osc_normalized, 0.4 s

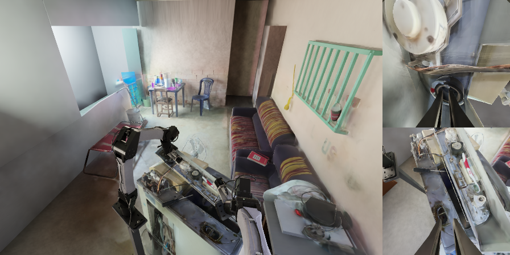R 229 -84 176, 23 63 -74, 93 -37 -3, 22. L 365 374 106, 26 10 -96, -97 5 -26, 13. Camera -233 -323 855, 66 57 -49, 66 -75 0

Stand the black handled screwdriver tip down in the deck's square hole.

[0.000, 0.000, 0.000, 0.000, 0.000, 0.000, 0.52, -0.086, -0.082, 0.229, -0.286, 0.011, 0.346, 0.65]
